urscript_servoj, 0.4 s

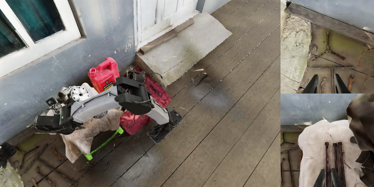R joints 59 117 93 -38 37 49, 335 67 334, 70 1 -71, 1 -100 0, 12. L joints 11 120 66 -7 -4 -8, 449 408 181, 45 17 -88, 34 -94 -1, 29. Camera -120 -17 1014, 39 -34 -85, -66 -75 -1
servoj([1.0266, 2.0455, 1.6310, -0.6575, 0.6492, 0.8488]) # right
rq_move(221) # right
servoj([0.1945, 2.1019, 1.1590, -0.1218, -0.0734, -0.1422]) # left
rq_move(173) # left

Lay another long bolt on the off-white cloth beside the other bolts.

servoj([1.1102, 1.8693, 1.5657, -0.8406, 0.6346, 0.9522]) # right
rq_move(224) # right
rq_move(172) # left
